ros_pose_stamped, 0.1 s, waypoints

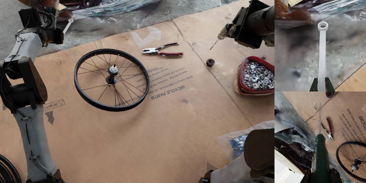R 412 -286 330, 62 14 -77, -77 32 -56, 29. L 669 346 73, 76 -14 -64, -17 -99 2, 12. Camera -1 -5 697, 50 -1 -87, -1 -100 1
right_pose: {position: {x: 0.4122, y: -0.2856, z: 0.3297}, orientation: {x: -0.566, y: 0.752, z: -0.137, w: 0.310}}
right_gripper: {position: 0.0288}
left_pose: {position: {x: 0.6689, y: 0.3457, z: 0.0733}, orientation: {x: 0.902, y: -0.071, z: 0.424, w: 0.044}}
left_gripper: {position: 0.0124}

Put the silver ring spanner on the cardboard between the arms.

right_pose: {position: {x: 0.4101, y: -0.2738, z: 0.3227}, orientation: {x: -0.599, y: 0.730, z: -0.175, w: 0.278}}
right_gripper: {position: 0.0000}
left_pose: {position: {x: 0.6562, y: 0.3304, z: 0.1448}, orientation: {x: 0.889, y: -0.090, z: 0.446, w: 0.041}}
left_gripper: {position: 0.0000}
